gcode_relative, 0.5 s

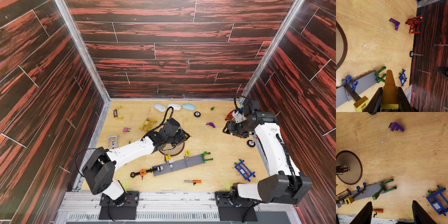R 285 -285 234, 31 20 -93, -13 -96 -25, 60. L 277 -53 193, 38 -70 -60, 7 -63 78, 20. Camera -114 51 911, 62 0 -78, 0 -100 0

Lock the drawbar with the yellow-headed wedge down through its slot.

T1 G91 G1 X-17.8 Y-14.9 Z-6.0 A-5.7 B-1.5 C2.1 S60.1
T2 G91 G1 X-72.9 Y82.4 Z7.8 A27.7 B14.3 C3.5 S6.2
